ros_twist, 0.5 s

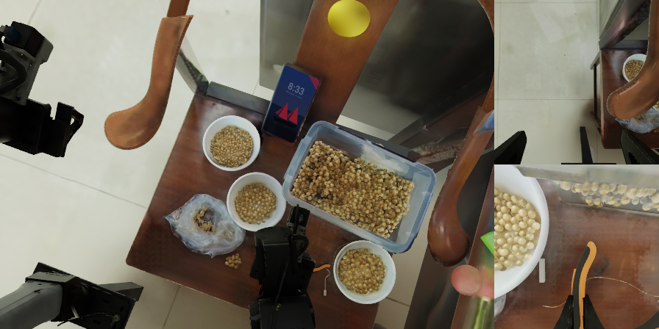R 228 -135 33, 45 1 -89, 4 -100 1, 10. L 276 260 307, 49 0 -87, 0 -100 0, 92. Camera 165 -81 871, 23 8 -97, 34 -94 0

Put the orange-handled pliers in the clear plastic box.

right_twist: {linear: {x: -0.028, y: 0.032, z: 0.123}, angular: {x: 0.00, y: 0.02, z: -0.02}}
right_gripper: {position: 0.002}
left_twist: {linear: {x: 0.000, y: 0.000, z: 0.000}, angular: {x: 0.00, y: 0.00, z: 0.00}}
left_gripper: {position: 0.092}
